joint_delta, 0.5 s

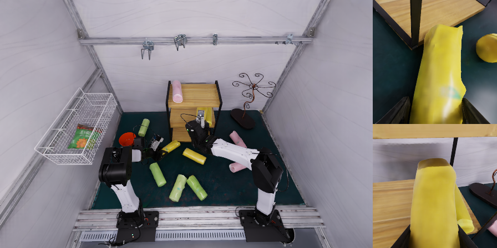R joints 48 109 84 -1 54 22, 444 -22 247, 95 -16 -25, -17 -98 -2, 47. L joints 4 106 43 9 45 27, 380 211 33, 47 -67 -57, -70 -68 22, 60. Camera -133 60 892, 65 0 -76, -1 -100 -1

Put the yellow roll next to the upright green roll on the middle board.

R456585530577429449456 L492504500513490489440
